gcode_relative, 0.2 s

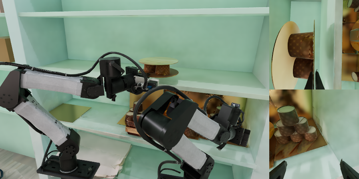R 240 -393 119, 82 -42 -40, -45 -89 1, 92. L 217 -36 344, 82 -57 3, 2 -2 -100, 3. Camera -522 -154 553, 92 21 -34, 23 -97 0

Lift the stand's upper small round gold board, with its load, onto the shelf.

T2 G91 G1 X1.9 Y-3.7 Z-11.9 A-0.5 B-0.4 C-0.4 S0.0
